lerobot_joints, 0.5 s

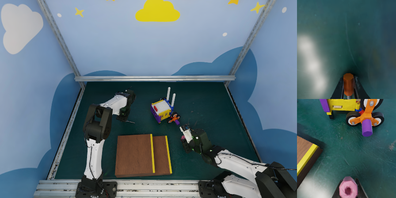R joints 32 65 17 3 1 1, 249 -157 51, 62 35 -71, 50 -86 1, 20. L joints -18 126 94 -58 -15 -94, 408 223 16, 7 26 -96, 97 -23 1, 14. Camera -126 36 892, 63 1 -78, 0 -100 -1
{"right_j1.pos": 32.3, "right_j2.pos": 65.2, "right_j3.pos": 17.1, "right_j4.pos": 3.4, "right_j5.pos": 0.7, "right_j6.pos": 0.6, "right_grip.pos": 22, "left_j1.pos": -18.1, "left_j2.pos": 126.2, "left_j3.pos": 93.6, "left_j4.pos": -57.8, "left_j5.pos": -15.5, "left_j6.pos": -94.4, "left_grip.pos": 15}

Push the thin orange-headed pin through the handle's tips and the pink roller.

{"right_j1.pos": 32.3, "right_j2.pos": 65.2, "right_j3.pos": 17.1, "right_j4.pos": 3.4, "right_j5.pos": 0.7, "right_j6.pos": 0.6, "right_grip.pos": 0, "left_j1.pos": -18.1, "left_j2.pos": 124.3, "left_j3.pos": 96.9, "left_j4.pos": -63.0, "left_j5.pos": -15.5, "left_j6.pos": -94.4, "left_grip.pos": 0}
